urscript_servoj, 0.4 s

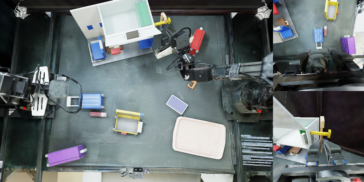R joints -14 9 42 59 -64 -32, 260 -87 176, 89 45 -6, 45 -89 1, 7. L joints -10 -42 40 4 75 -12, -17 279 205, 1 -30 -95, -100 -1 0, 62. Camera -112 0 867, 17 1 -99, 1 -100 -1
servoj([-0.2402, 0.1531, 0.7402, 1.0293, -1.1210, -0.5643]) # right
rq_move(227) # right
servoj([-0.1743, -0.7398, 0.7057, 0.0644, 1.3126, -0.2034]) # left
rq_move(2) # left

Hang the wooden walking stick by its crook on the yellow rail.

servoj([-0.2096, 0.2224, 0.7201, 1.0513, -1.1700, -0.5272]) # right
rq_move(255) # right
